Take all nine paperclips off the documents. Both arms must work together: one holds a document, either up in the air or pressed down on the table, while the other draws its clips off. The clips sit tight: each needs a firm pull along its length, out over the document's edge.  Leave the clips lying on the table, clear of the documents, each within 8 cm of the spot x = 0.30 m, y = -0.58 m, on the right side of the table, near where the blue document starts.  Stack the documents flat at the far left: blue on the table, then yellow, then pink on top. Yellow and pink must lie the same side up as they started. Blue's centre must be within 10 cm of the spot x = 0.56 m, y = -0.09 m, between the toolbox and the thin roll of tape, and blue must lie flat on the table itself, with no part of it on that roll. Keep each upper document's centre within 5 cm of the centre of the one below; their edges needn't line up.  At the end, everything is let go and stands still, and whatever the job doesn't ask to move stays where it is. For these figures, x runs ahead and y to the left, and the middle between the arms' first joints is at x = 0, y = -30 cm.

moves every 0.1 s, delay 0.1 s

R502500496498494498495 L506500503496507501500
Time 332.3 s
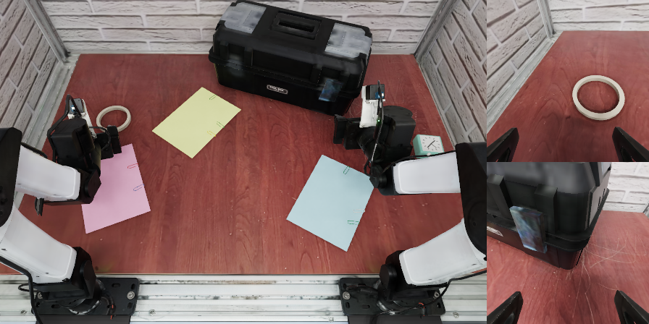C558 R568654380496540592600497506094 L404660372464540584593515532094

R504501492496487496495 L512500506491514502500
R505501487494482495491 L518500507488520504500
R501500483492477494493 L520496509487523504500
R495502479491474494491 L522498505485525505500
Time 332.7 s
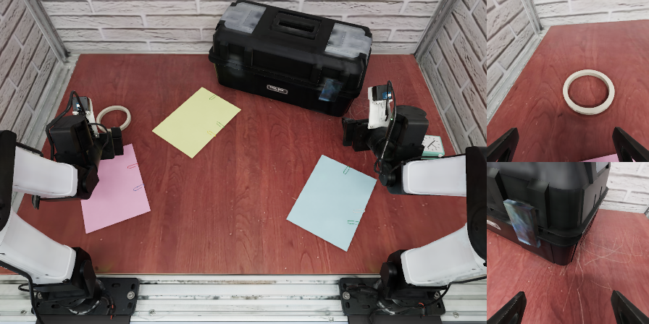C558 R572654377489543589599494515083 L408661374476546585597519517094

R493502478491472494494 L523501501483526505500
R492501477492473494492 L523503497483526505500
R491501475492473494494 L523503494483527505500
R489500473492475495492 L523503490483527505500
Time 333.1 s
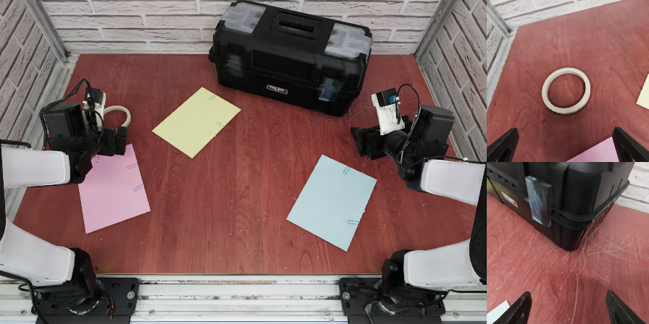C558 R574655370472552581591489539072 L415661375496560580596524487094

R490500472492476496495 L524502488483527504500
R490500471492477497494 L524500485483527504495
R490500471493478497500 L524500483483526504495
R489500470493478497493 L523500479484526504500
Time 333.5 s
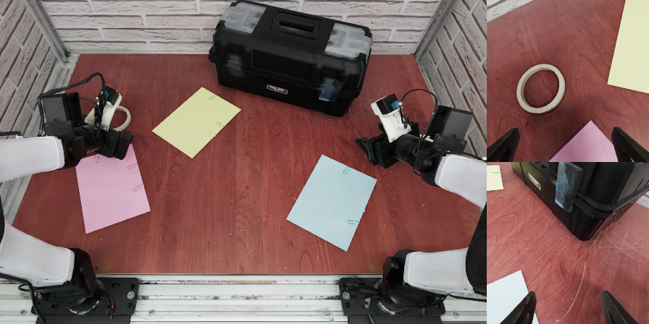C558 R574656364463559572584487553065 L421662373510570570590524463090

R489498469493479498495 L523500476484527504500
R489497468493479498493 L524500473483527504500
R489497467493480499500 L525499473483527504500
R487497466493479499494 L525500470482527503500
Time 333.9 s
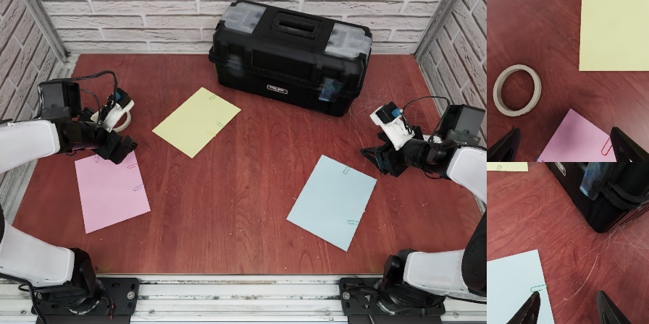C558 R574656357455565562572486567057 L426661368521580557578521441090

R487497464493480499500 L526503467481528503500
R486496463493479499493 L524506463480528503500
R486496461492479500495 L522507462480528503500
R484495459492479500492 L520507461480527502500
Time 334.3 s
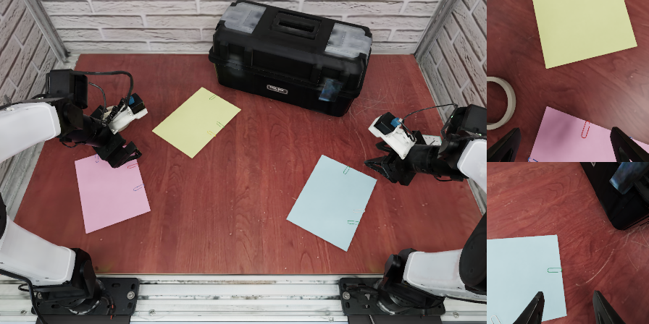C558 R573656349450571550559485580049 L432661362529588538559514421090

R483496456491478500494 L518508462480527502500
R481497452489477500491 L519517465484520501500
R482497449488476499493 L520525469489514500500
R482497446487475497490 L515520476492508499500
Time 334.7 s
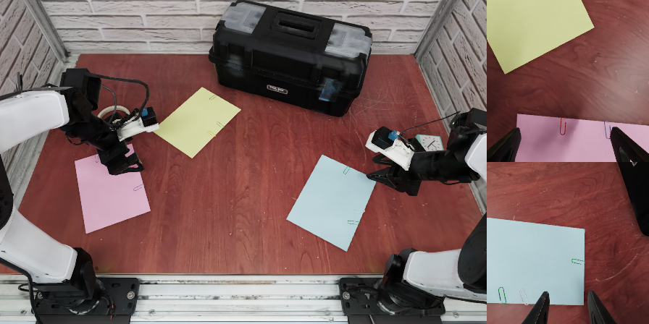C558 R571656339445576535540487591037 L437665355532592520542505409090

R481497443486474497493 L508513483494504499500
R479500445486473496490 L504504492496502499500
R478501447486473496493 L503502493497502499500
R482509456488480498500 L503502492496502499500
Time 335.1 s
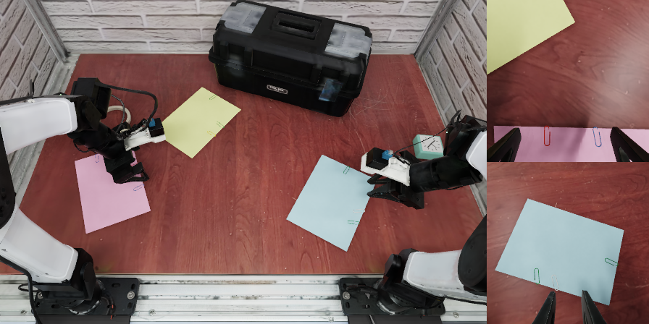C558 R567658327445582515516493598025 L439668353533593518540504408090

R488516463490488500500 L503502491496502499500
R491520468491494502500 L503502491496502499500
R492512477494497502500 L503501492497501499500
R495509486496498502500 L502501494
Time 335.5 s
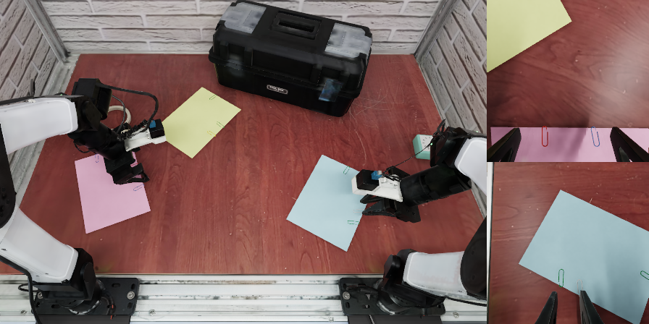C558 R565664319446584505507498600025 L439668352533593516538502408090

R495508489496499502500 L501501496
R495509489496499503500 L501501498
R494509488495499503500
R494508488495499504500
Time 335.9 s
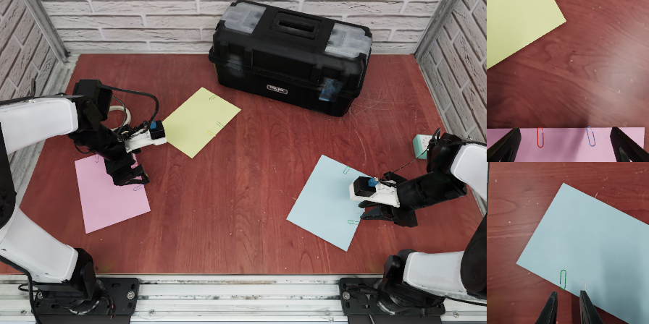C558 R565667319446584506506497600025 L439669351534593515538501408090

R494507488495499504500
R494507488494499504500
R494506488494500504500
R494503488494500503500
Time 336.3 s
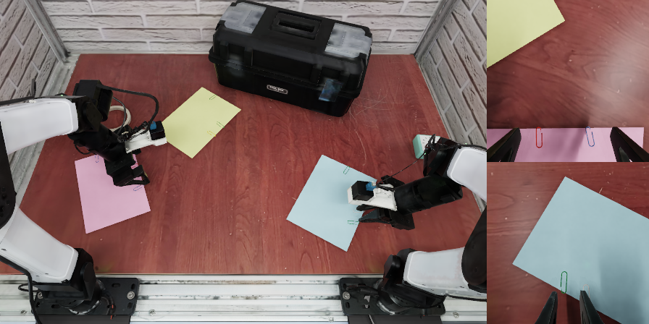C558 R565670319446584506505496600025 L439669351534593514538500408090

R494500488494500503500
R494498488494500504500
R494498488494500504500
R493498487494500504500
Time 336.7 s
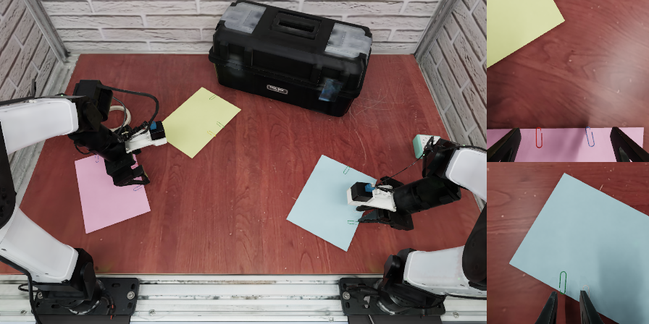C558 R565671319447584506505496600025 L439669351534593514538500407090

R493498487494500504500
R493497487494500504500
R494497489494500504500
R495497491495500503500
R496498494497500502500
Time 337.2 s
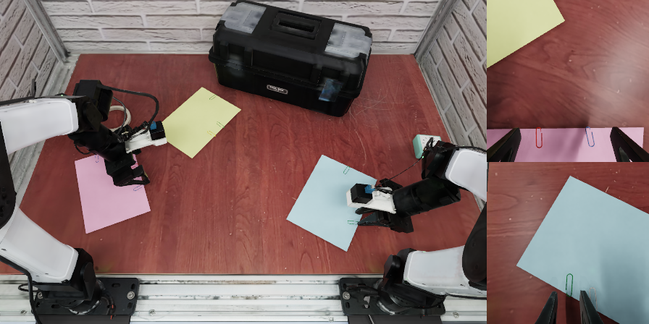C558 R564670316445584502505500600025 L439669351534593514538500407090

R498498498
R499498500
hold
R499499502
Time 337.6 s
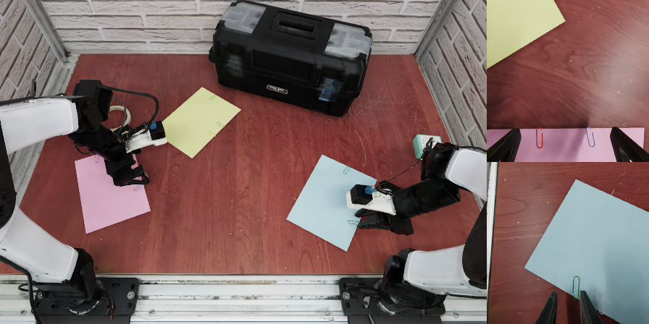C558 R564670315444583501505502600025 L439669351534593514538501407090

R500499502
R500499502
R500499502
hold
hold
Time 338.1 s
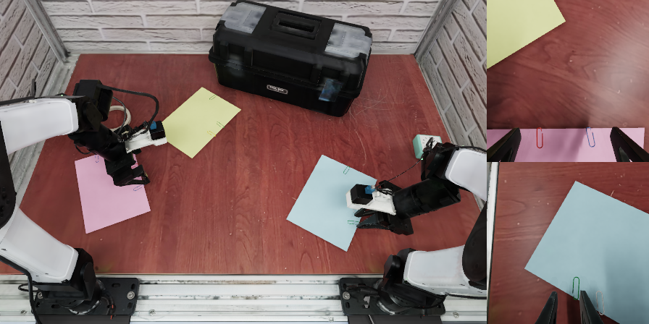C558 R564670316444583501505502600025 L439669351534593515538501407090

hold
hold
R498506505 L503512504
R495512509 L507525508
R496516509 L506528507
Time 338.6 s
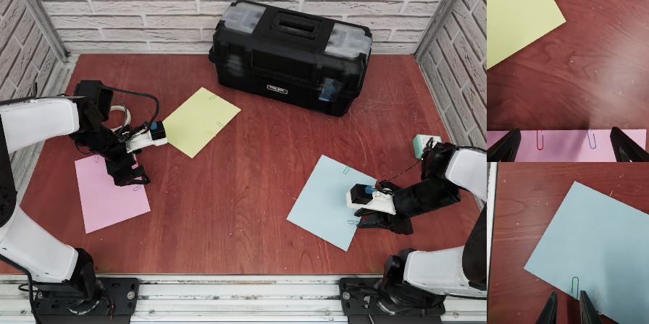C558 R563670316444583502504501600025 L440672351534593513537500407090

R498518505 L503523506
R500519504 L497514501500498501500
R500519504 L494515492496498503500
R503516503500501498500 L492514488494498503500
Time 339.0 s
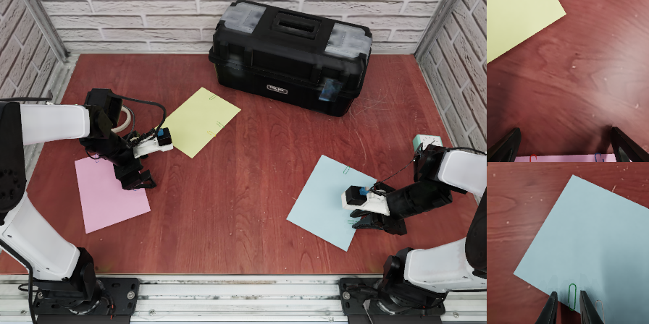C558 R563675317444583501505502600025 L441676352534593514537501407089

R504513501500500497500 L490514487494498503500
R506511500500500495492 L486514485494498503500
R507512498499500494492 L484513482494499503500
R506511498499500494491 L479513480494500504500
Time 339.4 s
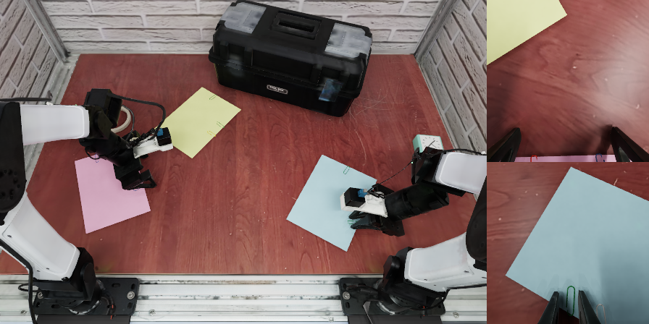C558 R563677317444583502505501600017 L441676352536592515536501407089

R506511498499500495494 L475513477493501505500
R506510498499499495494 L469513473492503506500
R506510498499499495500 L465513470491504507500
R506509498499499495500 L462513467491506508500
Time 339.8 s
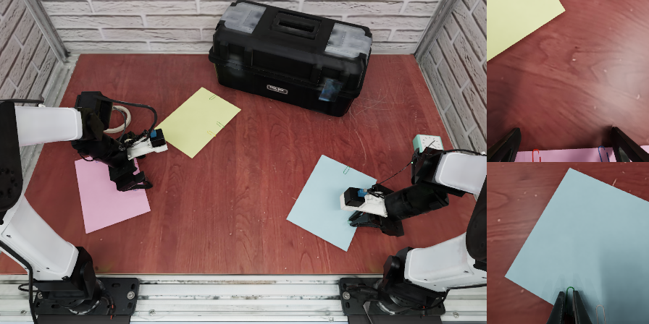C558 R563677317444583502506501600009 L438676352540590516534501406089

R505509498499499496500 L461512465491507509500
R505508498499499496492 L460512464491508509500
R504508498499499496492 L460512465492509509500
R504508498499499496495 L469512468492508509500
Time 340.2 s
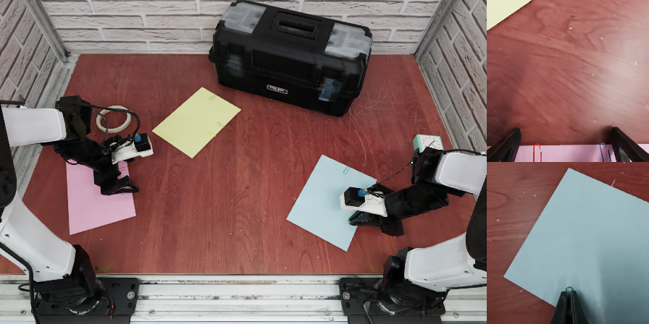C558 R563677318444583502506501600007 L430676348542590514530502405089

R504507498499499497495 L477512472492507510500
R502505499499500498495 L484511477492505510500
R500503500500500500495 L485510479492504509500
R501499500 L492502486494504508500
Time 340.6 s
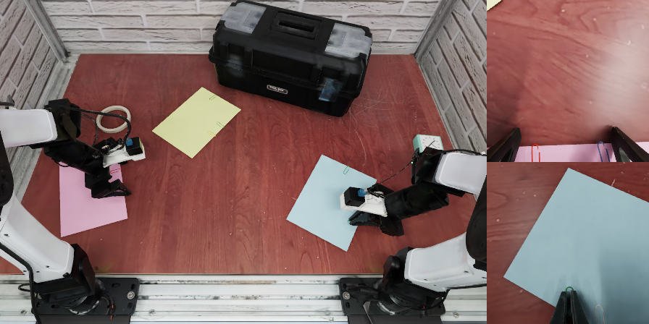C558 R563677318444583502506501600007 L428676347542590514527502404089

R501496500 L499494492496503507500
R500489500 L505481495497503507500
R500483500 L509468498497501506500
R500477500 L509456494498499504500
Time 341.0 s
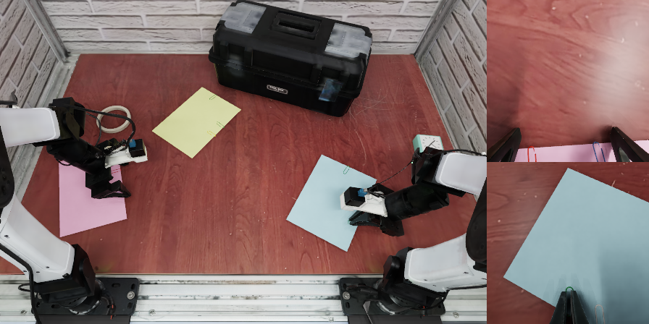C558 R562675318444583503506501600007 L430674346538592509523500403089

R501475500 L506450489500498503500
R500481498 L502462485498497502500
R499488496 L500476485495490502490
R499494496 L499487489493482502490
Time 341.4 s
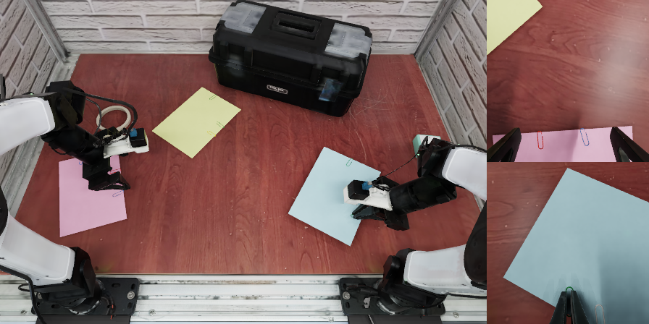C558 R563670318444583504506500600007 L432663344537592511525501403085

R500496497 L499490491493476503489
R500496499 L499490493494473503494
R501496500 L498492492494471503491
R501497501 L497494492493470503494
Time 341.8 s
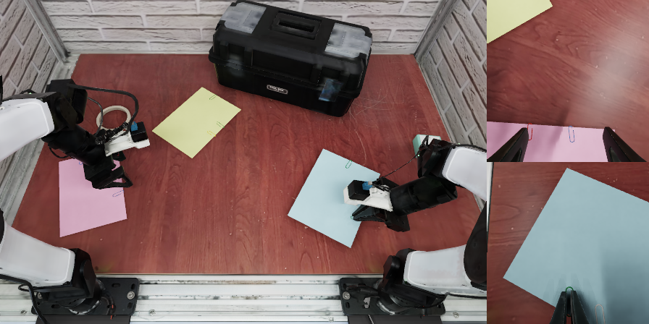C558 R562669317443582502506502600007 L433661342534593513545496411072

R501498501 L497495493493469504491
L497495494494469504493
L497495494494469504490
L496495494495469504494
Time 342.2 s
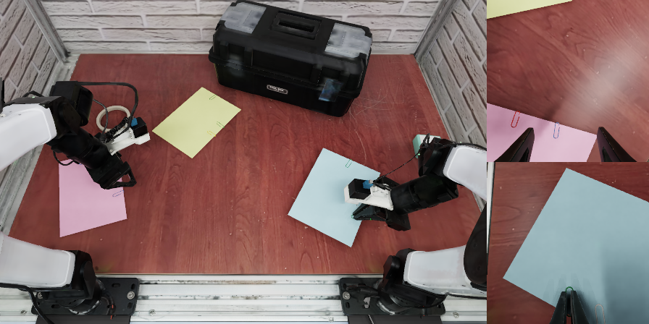C558 R562669318443582502506502600007 L434661340528595514567490426060

L496495495495469504491
L496496494495469504494
L495496494495469504491
L495496494495468505494
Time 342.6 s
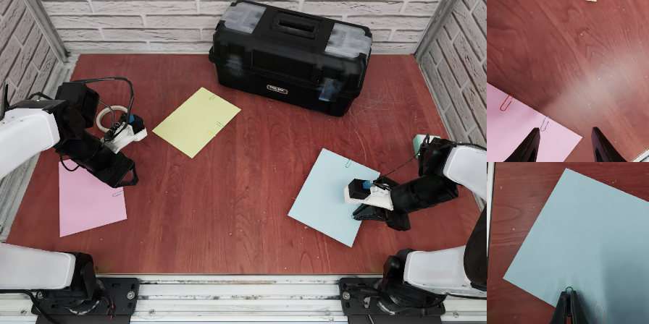C558 R562669318443582502506502600007 L435661339523596514584488447049

L495496493495468505491
L496496493495468505493
L495497492495468505490
L495497492495468505494
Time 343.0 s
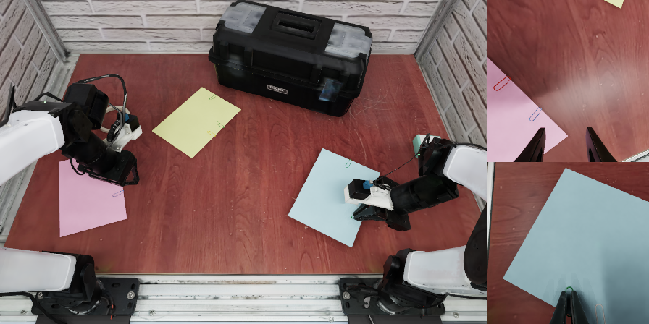C558 R562669318444582502506502600007 L436661337517598514595488473037

L494496492496468505491
L494496492496469505494
L494496492496469505491
L494496492496469505494
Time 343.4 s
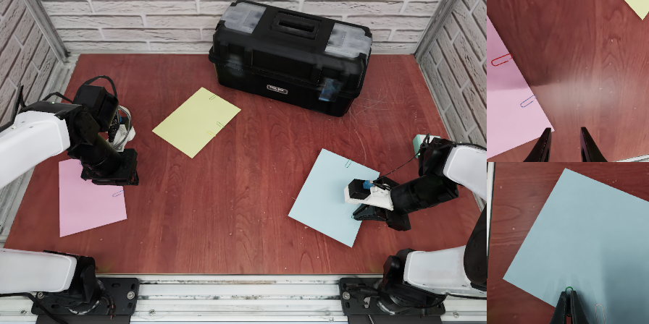C558 R562669318444582502506501600007 L437661335511599511599488504025

L494495492496468505491
L494495493496468505493
L494495493496468505490
L494494494496469506494
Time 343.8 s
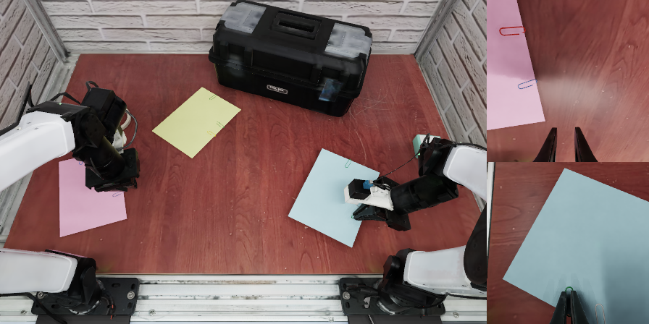C558 R562669318444582502506501600007 L438661332507600507595491531014

L495494495496469506493
L495494496495469506500
L495493497496469506491
L494493497496469506494
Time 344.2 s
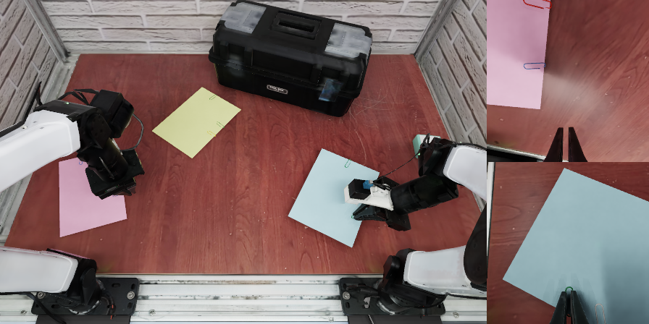C558 R562669318444582502506501600007 L438661330504600502585495553000

L494493498497477506500
L493494499499485505500
L492494501500491505500
L492494501501495505500
